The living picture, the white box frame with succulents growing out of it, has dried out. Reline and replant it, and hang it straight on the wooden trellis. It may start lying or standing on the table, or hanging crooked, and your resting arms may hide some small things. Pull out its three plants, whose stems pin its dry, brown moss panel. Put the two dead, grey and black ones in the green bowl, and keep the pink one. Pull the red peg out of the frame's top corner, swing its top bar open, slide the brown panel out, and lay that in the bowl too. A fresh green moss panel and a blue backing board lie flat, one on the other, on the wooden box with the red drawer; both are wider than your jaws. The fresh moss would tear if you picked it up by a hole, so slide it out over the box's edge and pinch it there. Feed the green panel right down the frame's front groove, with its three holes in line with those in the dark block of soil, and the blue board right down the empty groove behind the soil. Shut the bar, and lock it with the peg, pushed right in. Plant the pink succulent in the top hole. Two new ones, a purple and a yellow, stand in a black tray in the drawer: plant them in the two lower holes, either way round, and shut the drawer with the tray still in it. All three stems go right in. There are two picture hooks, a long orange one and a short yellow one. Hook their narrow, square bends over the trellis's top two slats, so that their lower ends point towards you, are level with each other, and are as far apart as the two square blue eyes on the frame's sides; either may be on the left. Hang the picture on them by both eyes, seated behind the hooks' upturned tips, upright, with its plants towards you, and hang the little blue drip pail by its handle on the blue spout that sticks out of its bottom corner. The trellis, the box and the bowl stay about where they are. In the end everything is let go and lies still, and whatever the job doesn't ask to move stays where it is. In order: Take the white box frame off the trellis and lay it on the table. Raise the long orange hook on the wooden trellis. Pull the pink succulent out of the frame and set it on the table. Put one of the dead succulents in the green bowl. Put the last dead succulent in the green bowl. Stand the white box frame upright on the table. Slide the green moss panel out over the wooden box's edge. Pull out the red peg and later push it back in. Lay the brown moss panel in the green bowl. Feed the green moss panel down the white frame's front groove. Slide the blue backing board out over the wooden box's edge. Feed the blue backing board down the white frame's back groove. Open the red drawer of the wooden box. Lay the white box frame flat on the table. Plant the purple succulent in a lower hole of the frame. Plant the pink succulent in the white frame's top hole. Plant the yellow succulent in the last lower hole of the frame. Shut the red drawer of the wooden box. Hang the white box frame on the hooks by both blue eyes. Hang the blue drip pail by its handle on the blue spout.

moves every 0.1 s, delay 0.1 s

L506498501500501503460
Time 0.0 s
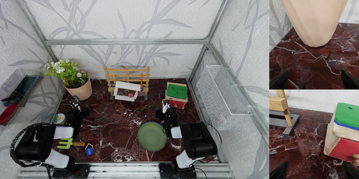C550 R548704379497539592599489508092 L396704377474540588596504527083

L513496501500502507460
L523491503501504514460
L531487504501506520477
L533483505502505524486
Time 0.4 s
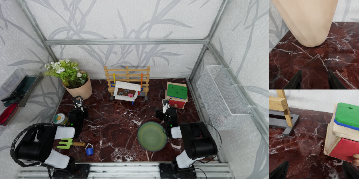C550 R548704379497539592599489508092 L403703377476539589597513520033

L532480507503504526500
L532475510505504527500
L531472512506504527500
L532471511506504527500
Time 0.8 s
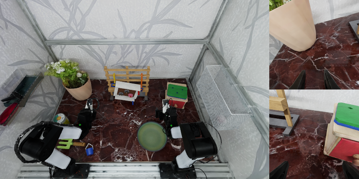C550 R548704379497539592599489508092 L416701377476533592592538510031

L533471511506503527500
L534472510506503527500
L534472510506504527500
L534473509505504527500
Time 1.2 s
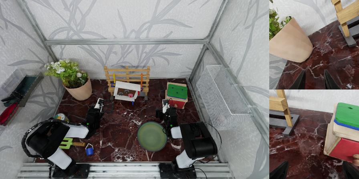C550 R548704379497539592599489508092 L429695380478522595577564503031

L535473509505504527500
L537473509505504527500
L538474508505505527500
L537474508505505526500
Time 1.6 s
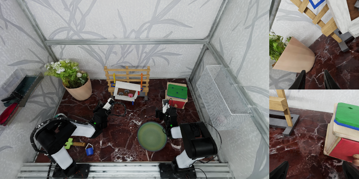C550 R548704379497539592599489508092 L442690381481514597557582499031

L538474508505505526500
L539474508505505526500
L540475507504506526500
L540476507504506526500
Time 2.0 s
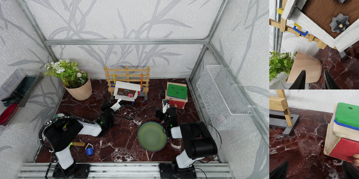C550 R548704379497539592599489508092 L454685383486507599533594497031

L541476507504506526500
L542477507504506526500
L542478506503506526500
L539479506503506525500
